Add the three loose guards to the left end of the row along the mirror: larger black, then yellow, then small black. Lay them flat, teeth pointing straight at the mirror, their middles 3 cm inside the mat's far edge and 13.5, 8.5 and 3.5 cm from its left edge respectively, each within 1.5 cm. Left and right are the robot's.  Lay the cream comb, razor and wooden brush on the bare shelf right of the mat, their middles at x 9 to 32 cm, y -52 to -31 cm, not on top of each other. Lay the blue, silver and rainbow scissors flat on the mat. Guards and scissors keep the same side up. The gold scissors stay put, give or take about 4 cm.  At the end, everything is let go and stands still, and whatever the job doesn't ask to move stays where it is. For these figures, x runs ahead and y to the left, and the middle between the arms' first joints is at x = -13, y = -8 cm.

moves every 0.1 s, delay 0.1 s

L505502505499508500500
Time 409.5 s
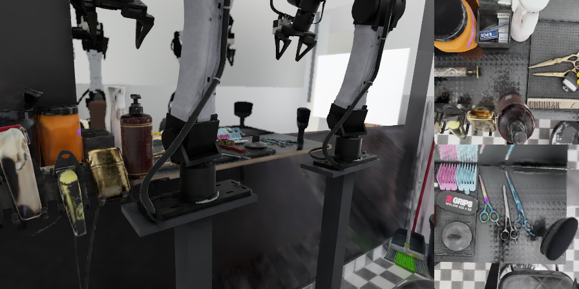C513 R557484489476590537584499555092 L440483413474589537581500558092

L509504510499515499500
L520516520497531499491
L531525531497545498491
L541540541496557499483
L545548548498563500487
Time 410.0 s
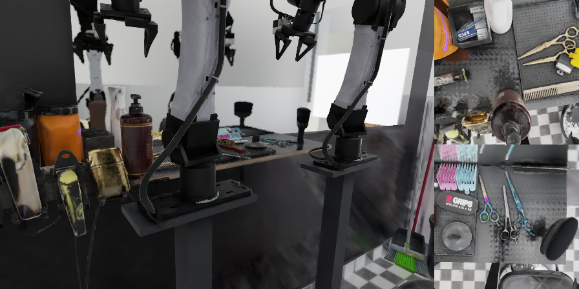C513 R557484489476590537584499555092 L444488417484592537592501539084

L548553547497567500486
L547552544498568500492
L544549541499568501493
L542547539500568502500
L541544537501569503500
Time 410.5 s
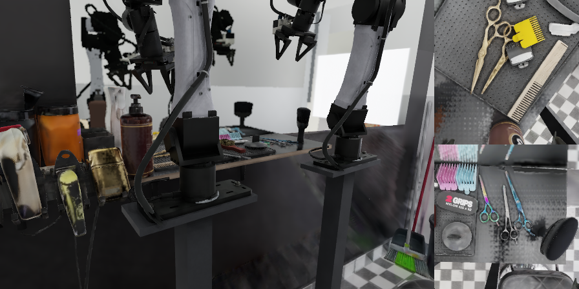C513 R557484489476590537584499555092 L461510434515595528592498460062

L539542536503569503500
L533536537505565503500
L529530537508562503500
L521530530508549503500
L514532523508537503500
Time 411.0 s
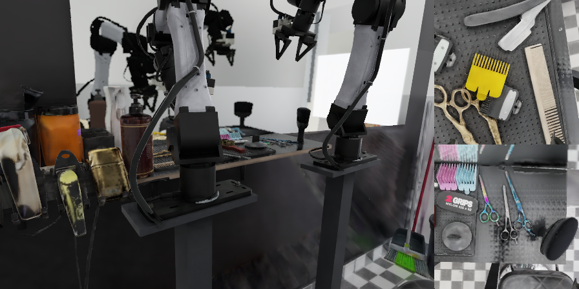C513 R557484489476590537584499555092 L477532447529596502526494404061

L505526515506522502500
L502520507503513501500
L502513501501507500500
L503508501500504500500
L503505501500503499500
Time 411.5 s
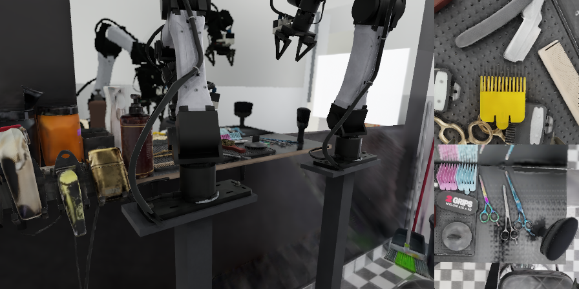C513 R557484489476590537584499555092 L478540451527596501503500400061

L503504502
L503503502
L503503502
L503502502
L503501502
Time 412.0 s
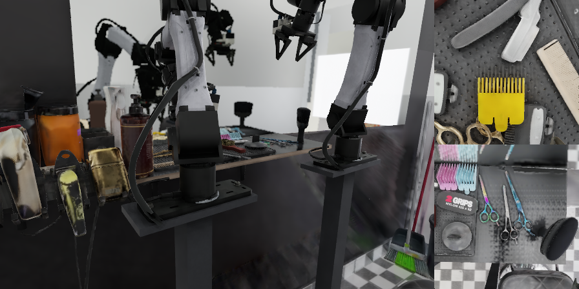C513 R557484489476590537584499555092 L478541451527596500501499400061

L502500502
L502499501
hold
L501499501
hold
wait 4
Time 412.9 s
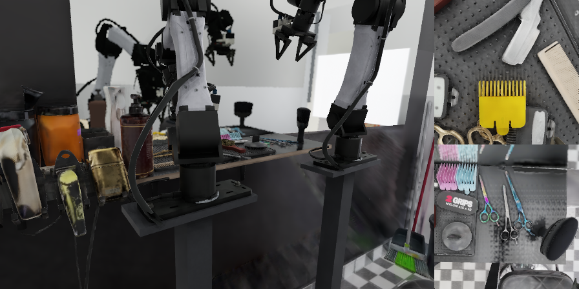C513 R557484489476590537584499555092 L479542451528596500500500400061

hold
L504506501
L507513502500498501500
L510522498498497500500
L511528494495496500500
L508528494495495499500
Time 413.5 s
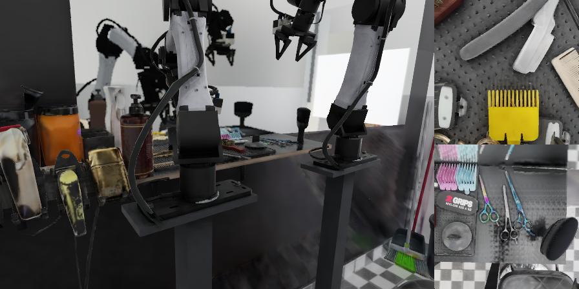C513 R557484489476590537584499555092 L481544454527596503499503400061

L505526494495496500500
L503521494496496500500
L502517494496497500500
L501511493497497500500
L500507494497497500500
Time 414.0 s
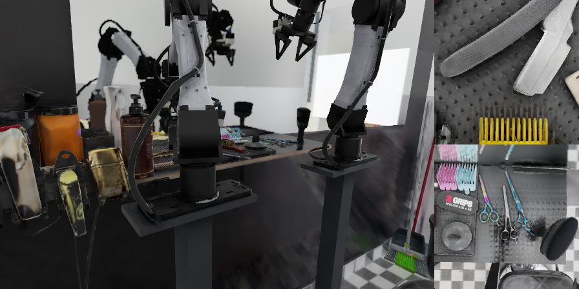C513 R557484489476590537584499555092 L483554453527596501501501400061

L500504494497497500500
L500503495498498500500
L500503495498498500500
L500503495497498500500
L500502497498498500500
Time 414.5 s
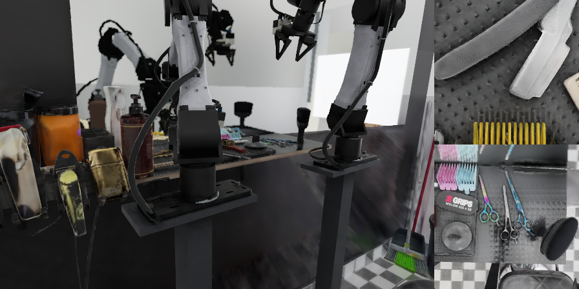C513 R557484489476590537584499555092 L483555453527596501501500400061

L500501498
L500501498
L500501498
L500501498
hold
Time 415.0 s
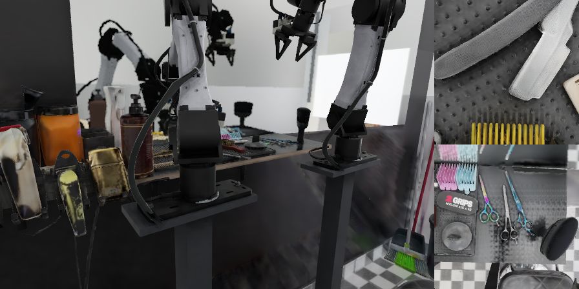C513 R557484489476590537584499555092 L483555452528596500503499400061

L499501499500500500478
L499500500500500500478
L499500500500500500490
L499500500500500500494
L499500501500500500494
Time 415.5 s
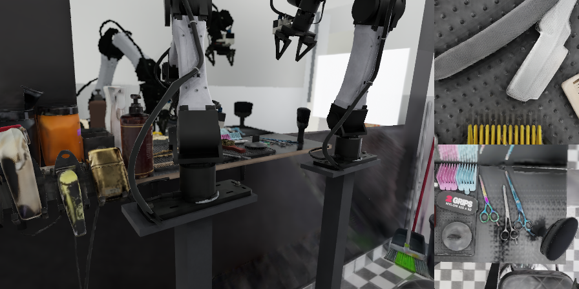C513 R557484489476590537584499555092 L483555452528596500503499400046

L499500501500500500494
L499493503502500501504
L499486505505500501500
L498477507508500502500
L498468509510500502500
L497456510514500503500
L497449512516500504500
L492458511513488500500
L487470510508477495500
L480481511506463489500
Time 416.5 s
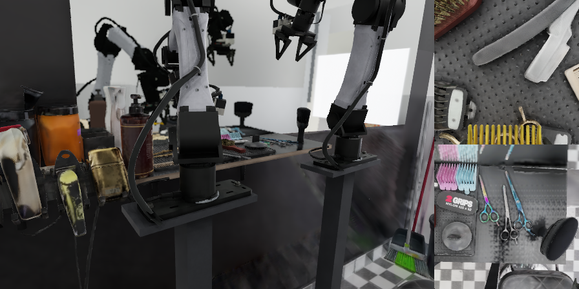C513 R557484489476590537584499555092 L482544455525596513507511401046

L474484511506452485500
L472482512508446484500
L473480512510444483500
L474480512512443483500
L473482510513442483500
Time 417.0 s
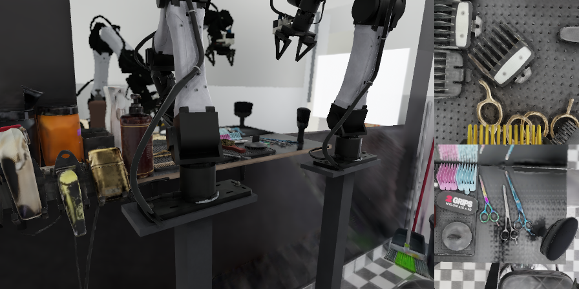C513 R557484489476590537584499555092 L471544461523589538563516424046

L473483508514441484500
L470484506515441486500
L467485505515439489500
L465486504516439492500
L466487503515441496500
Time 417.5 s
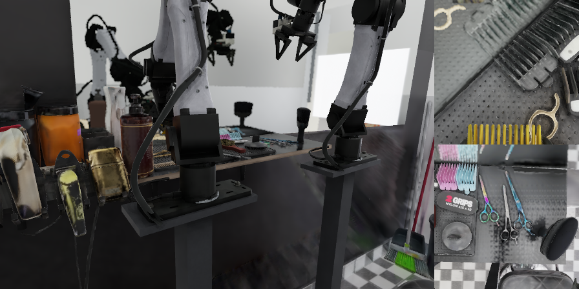C513 R557484489476590537584499555092 L461543467498576565598514487046

L468487502515445499500
L469492501514452502500
L469500499512457503500
L475511494506468503500
L480513493503476503500
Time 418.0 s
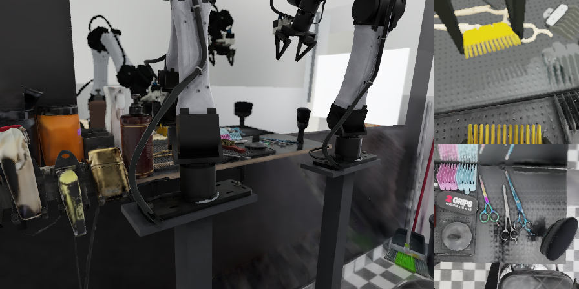C513 R557484489476590537584499555092 L454541471464565567591509540046

L486504494503484503500
L490497496503490503500
L493494498502493503500
L495494499502495503500
L496494499502496503500
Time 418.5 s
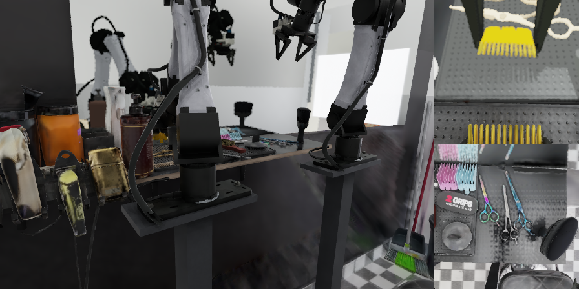C513 R557484489476590537584499555092 L450546469452564561583509555046

L496494499501497503500
L497496499501498503500
L498496499
L499497499
L499498500
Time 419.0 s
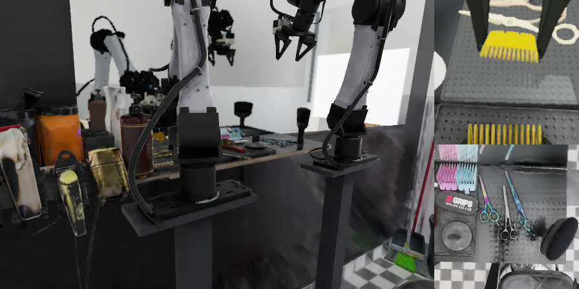C513 R557484489476590537584499555092 L449545469449562560581511558046

L500498501
L500497501
L500498501
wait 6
L498504504500501501500
L496510508501502502500
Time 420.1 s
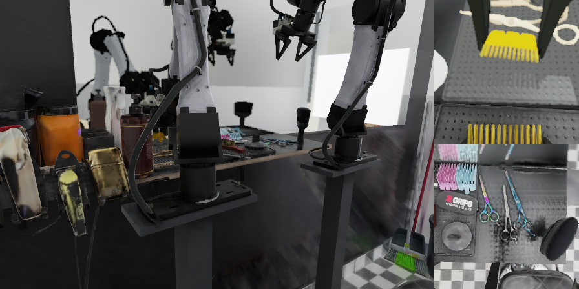C513 R557484489476590537584499555092 L449545469449562560581511558046

L497517506499502502500
L498525501496502501500
L499521498496501500500
L499515497496501499500
L499512497497501499500
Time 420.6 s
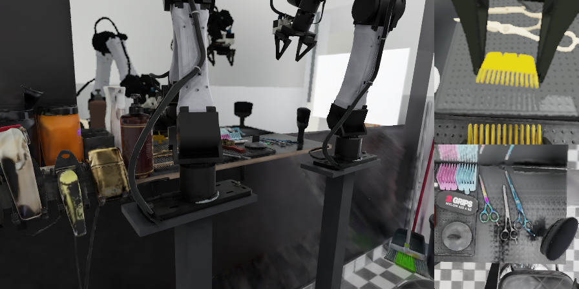C513 R557484489476590537584499555092 L448547472448558563581511557046

L499511497497501499500
L500511497497501499500
L500512498497501499500
L500510498497501499500
L500507499
L500503499
L499502499
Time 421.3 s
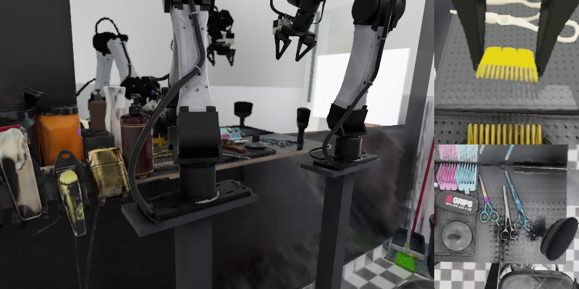C513 R557484489476590537584499555092 L448549471449560562582512556046

L499501499
hold
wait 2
L499500499500499500514
L500500500500500500507
hold
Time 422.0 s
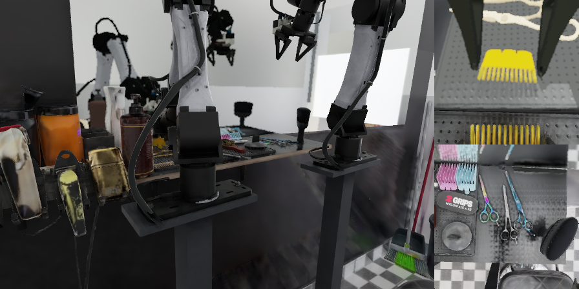C513 R557484489476590537584499555092 L448550471449560562582512556053

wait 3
L499493501502500500500
L499487502503500501500
L499477503506500501500
L500468503508500502500
L500456503511500502500
L501447502513500503500
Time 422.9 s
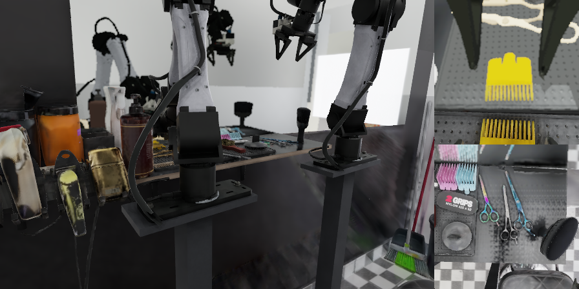C513 R557484489476590537584499555092 L448549471449559562582512556053

L514457487507508499500
L528471471499516495500
L545480457493526492505
L555480452491533491505
L558480454490537491500
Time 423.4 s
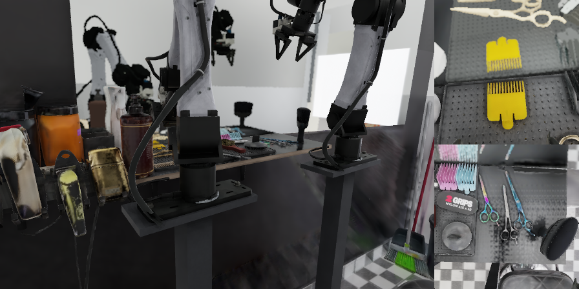C513 R557484489476590537584499555092 L454540460459563565588509547054

L556480459490539492500
L545492473494533494500
L535503483498527497500
L522510492500518498500
L513511495501511499500
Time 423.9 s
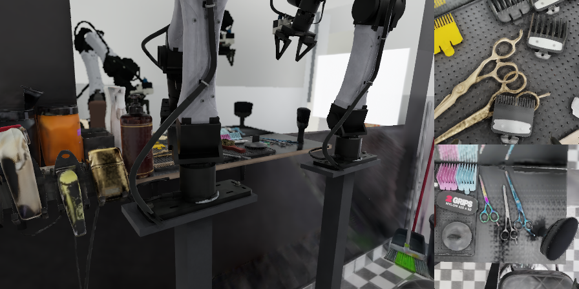C513 R557484489476590537584499555092 L473539441495579561600502506057

L507503501503506500500
L504499502503503500500
L503498502502502500500
L503497503
L502496503
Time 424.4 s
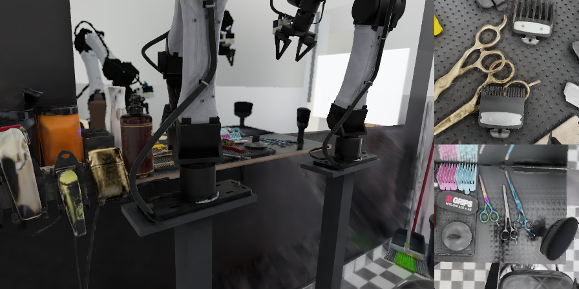C513 R557484489476590537584499555092 L475542440498579561600502500057

L502496503
L502497502
L502497502
L501498501
L501498501
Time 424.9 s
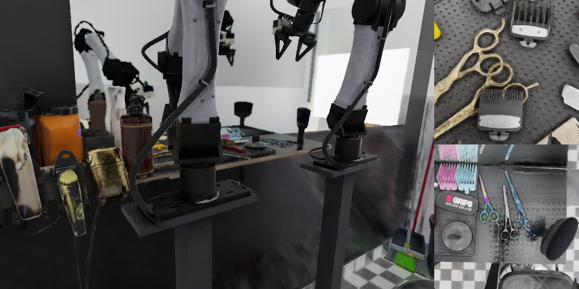C513 R557484489476590537584499555092 L475542441499579562600502499057

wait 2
L498509504501502501500
L497519508501503501500
L498527506498504501500
L498529502495504500500
L498518500497502500500
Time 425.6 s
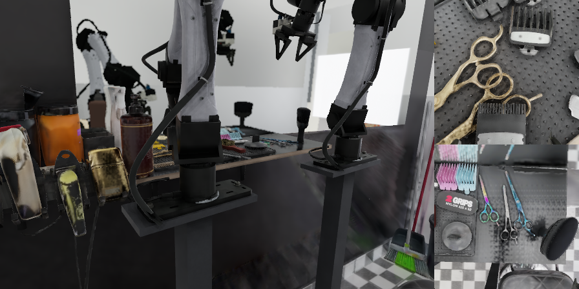C513 R557484489476590537584499555092 L475546444500577564600503495057

L498509499
L499505498
L498504498
L498504498
L498504499
L499504499
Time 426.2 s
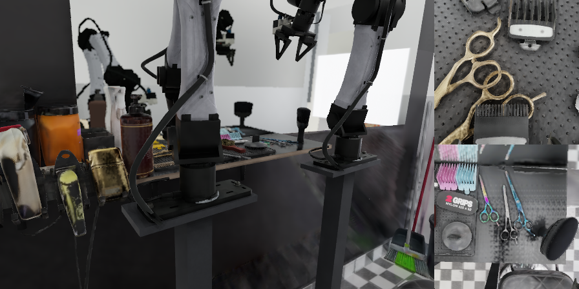C513 R557484489476590537584499555092 L475548444501577563600504494057

L499503499
hold
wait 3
L500506500
L500512501
L500515499
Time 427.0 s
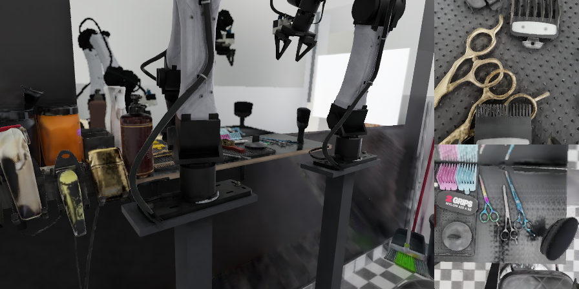C513 R557484489476590537584499555092 L474550444501577563600503494057

L500514498
L500507499
L500503499
hold
hold
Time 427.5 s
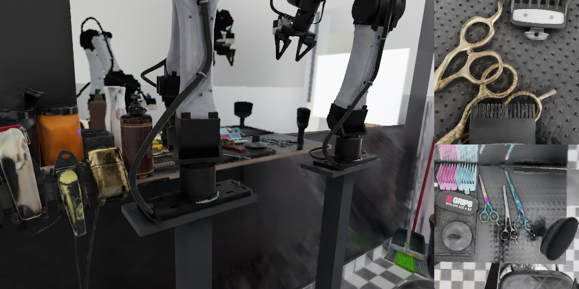C513 R557484489476590537584499555092 L474554444501578563600503494057

L500501499499500500482
L500501499499500500482
L500500500500501500491
L500500500500500500493
L500500500500500500494
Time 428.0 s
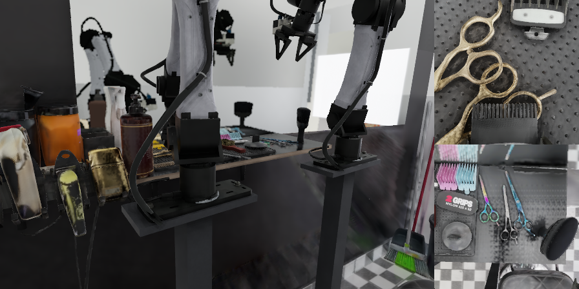C513 R557484489476590537584499555092 L474554444501578563600503494046

L500500500500500500494
L500494502502500501504
L499487504504500502500
L498477506507500503500
L498468509511500503500
L497459510514500504500
L497456509515500505500
L482465513510491503500
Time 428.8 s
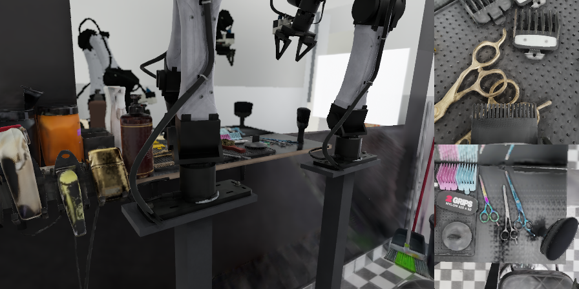C513 R557484489476590537584499555092 L474546446499572569600506494046

L466477517506483501500
L444484525503472499500
L428485531502464498500
L426486530503461498500
L430488527504460499500
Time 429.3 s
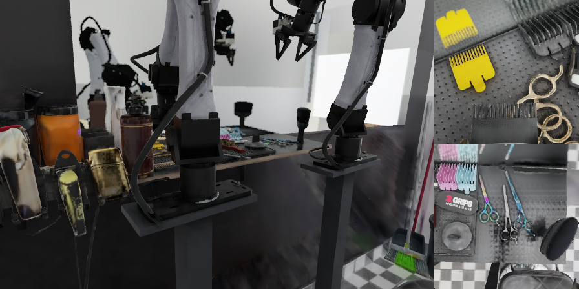C513 R557484489476590537584499555092 L462542452486570570599506513046

L446498520503467499500
L457506515504473500500
L470506509504481501500
L479503506504487501500
L485494506504491502500
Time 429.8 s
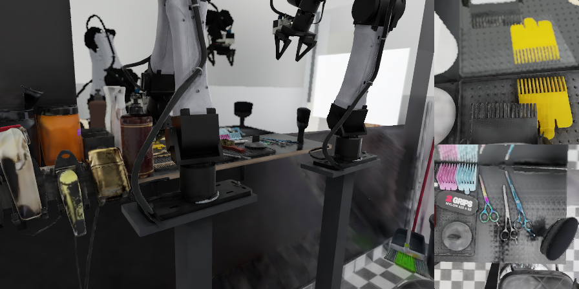C513 R557484489476590537584499555092 L444548459465572560588504547046

L488491506504493502500
L490489506504494502500
L491489506503495502500
L491489506503495502500
L491489507503495502500
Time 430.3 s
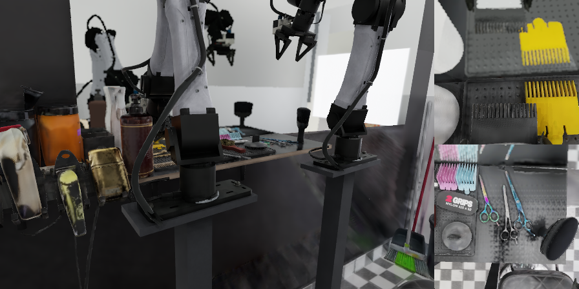C513 R557484489476590537584499555092 L442549459463571560587504550046

L493491506503496502500
L495494504502498501500
L498497502
L499498501
hold
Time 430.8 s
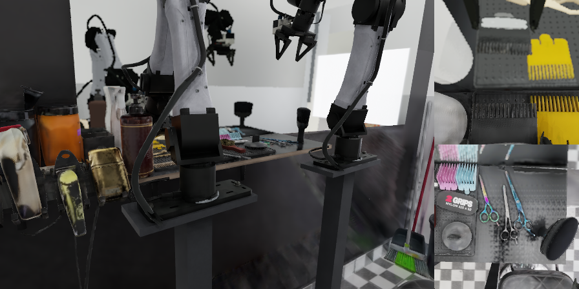C513 R557484489476590537584499555092 L440546460460569560585504553046

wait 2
L497507503
L493514506
L494519504
L497519501
L501511500
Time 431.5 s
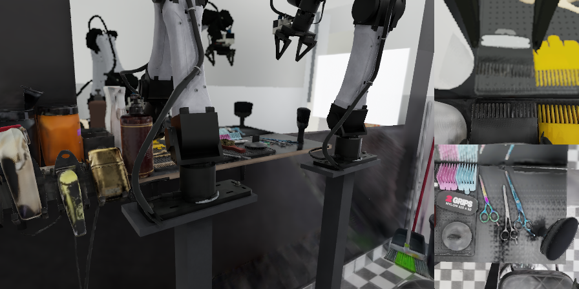C513 R557484489476590537584499555092 L438550462459569560584504554046

L503507499
L503505499
L503505499
L503505498
L503504498
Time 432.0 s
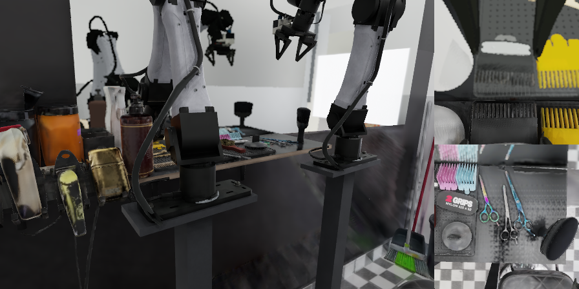C513 R557484489476590537584499555092 L438551462458568560584504554046

L503503498
L503503498
L503503498
L502503498
L502503498
L502503498
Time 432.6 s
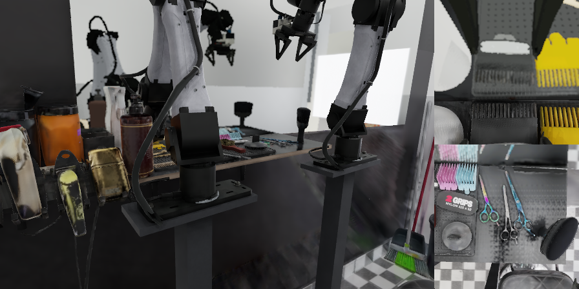C513 R557484489476590537584499555092 L438552462459568560585504553046

L501502498
hold
hold
hold
L499499500500499500514
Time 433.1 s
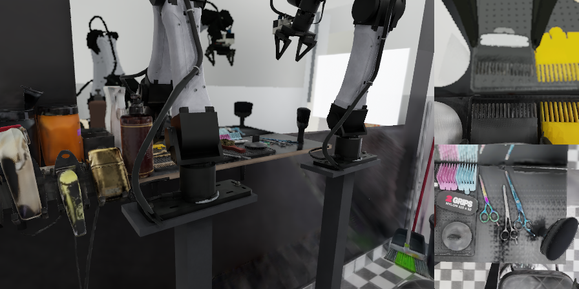C513 R557484489476590537584499555092 L438552462459569560585504553046

L500499500500499500507
hold
hold
hold
hold
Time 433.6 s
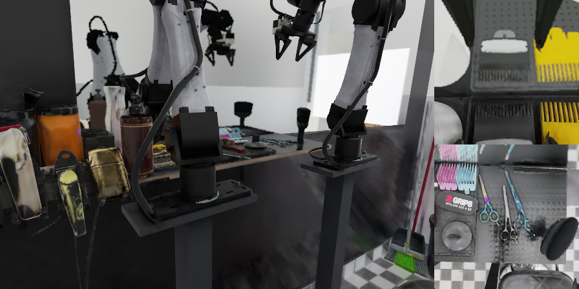C513 R557484489476590537584499555092 L438552462459569560585504553053

L503492502502500501500
L507486504503500502500
L509476504506500503500
L512467504508499504500
L510456504511499505500
L508451503512498505500
L523459505504507501500
L540469508495516497500
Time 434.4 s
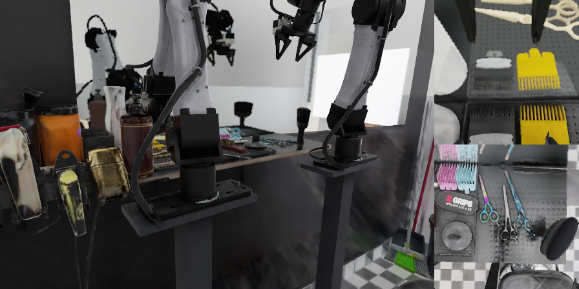C513 R557484489476590537584499555092 L443543462458564565585503552053

L562476517488527495507
L575472529488536495507
L577471533488540496505
L573475531488540497500
L560488526489535499500
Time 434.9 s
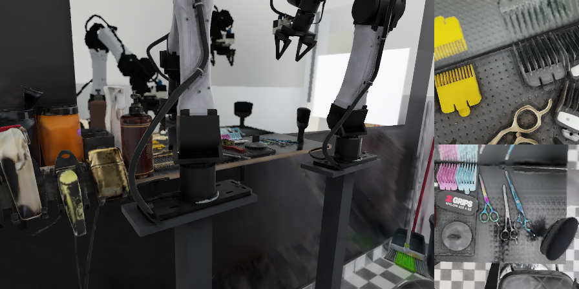C513 R557484489476590537584499555092 L465540463483582555597504523059

L551500520489531500500
L534505514494522501500
L522505512498515501500
L512500509501509500500
L508496509502506500500
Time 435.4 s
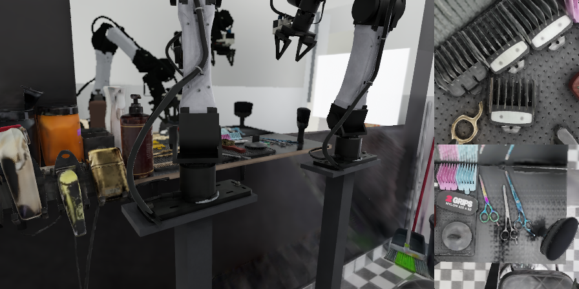C513 R557484489476590537584499555092 L482542468501590543599504489060

L507493509503504499500
L507493509503503499500
L507493509503503499500
L507493509503503499500
L506494508502503500500
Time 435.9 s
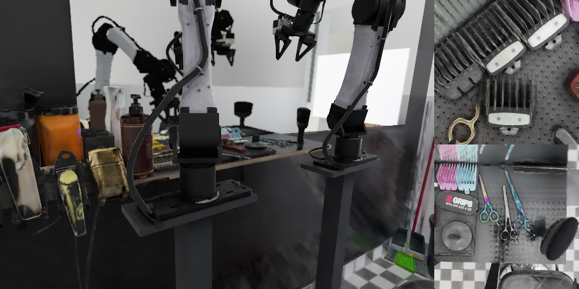C513 R557484489476590537584499555092 L482542468502590543599504487060

L504496505
L502499502
hold
hold
hold
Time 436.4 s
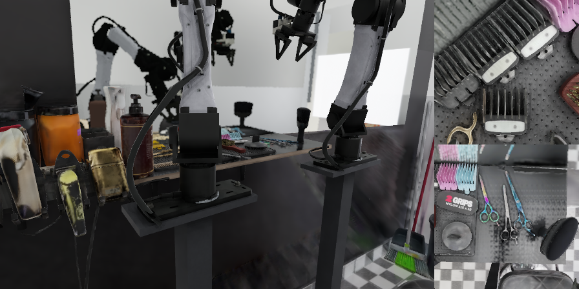C513 R557484489476590537584499555092 L484540470504589545599504484060

hold
L500510505500499499500
L500520510
L500529510499498498500
L500531506499498498500
L500526502499498498500
L501524496498498498500
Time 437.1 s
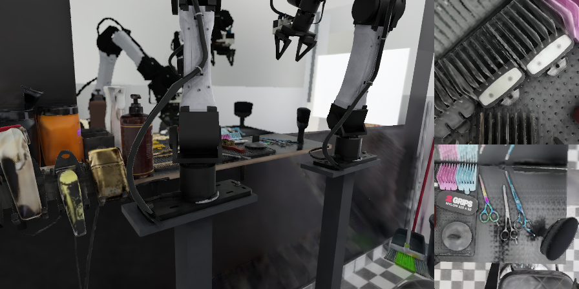C513 R557484489476590537584499555092 L483548476504588546599504484060

L501520491497498498500
L501516489496498498500
L501512489496498498500
L500510490497498498500
L500510490497497499500
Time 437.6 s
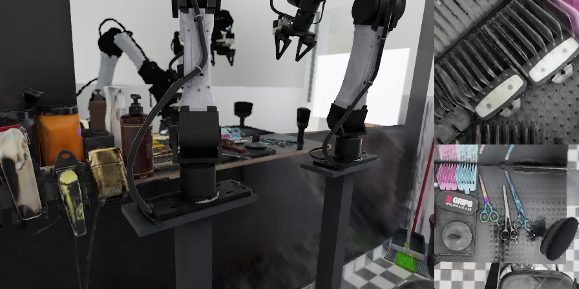C513 R557484489476590537584499555092 L484551476505588547599504484060

L500510490497497499500
L499508492497498499500
L499504496
L499502498
L499502498
